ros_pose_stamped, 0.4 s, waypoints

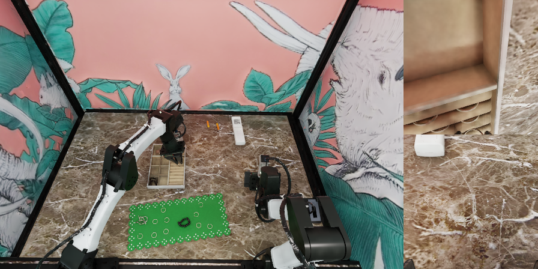R 356 -312 57, 83 -10 -55, -7 -99 8, 91. L 417 31 38, -21 -29 -93, -2 -95 30, 18. Camera -111 -60 884, 63 -1 -78, 1 -100 2
right_pose: {position: {x: 0.3558, y: -0.3124, z: 0.0567}, orientation: {x: 0.880, y: -0.011, z: 0.471, w: 0.052}}
right_gripper: {position: 0.0906}
left_pose: {position: {x: 0.4169, y: 0.0314, z: 0.0376}, orientation: {x: 0.983, y: -0.025, z: -0.103, w: 0.150}}
left_gripper: {position: 0.0179}

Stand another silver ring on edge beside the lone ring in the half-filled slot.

right_pose: {position: {x: 0.3559, y: -0.3123, z: 0.0569}, orientation: {x: 0.880, y: -0.011, z: 0.472, w: 0.052}}
left_pose: {position: {x: 0.4141, y: 0.0329, z: 0.0372}, orientation: {x: 0.983, y: -0.023, z: -0.109, w: 0.145}}
left_gripper: {position: 0.0137}
